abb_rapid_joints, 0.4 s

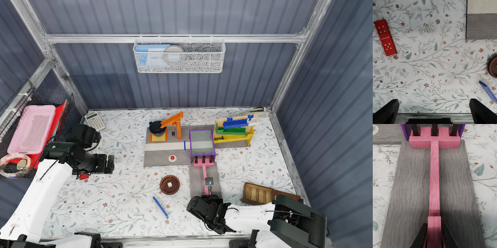R joints 64 80 23 -8 40 52, 200 -134 36, 72 1 -69, 2 -100 0, 14. L joints -7 73 74 -75 -4 -5, 253 284 218, 29 1 -96, 0 -100 -1, 88. Camera -113 -45 925, 63 0 -78, -2 -100 -1
T_ROB_R: MoveAbsJ [63.6,79.5,22.6,-7.5,40.1,52.2], vmax, fine, tool0;
T_ROB_R: g_MoveTo 14.2;
T_ROB_L: MoveAbsJ [-6.5,73.4,74.3,-74.6,-3.6,-5.1], vmax, fine, tool0;
T_ROB_L: g_MoveTo 88.4;

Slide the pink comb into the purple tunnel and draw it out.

T_ROB_R: MoveAbsJ [62.6,80.0,21.9,-5.7,38.4,49.9], vmax, fine, tool0;
T_ROB_R: g_MoveTo 12.3;
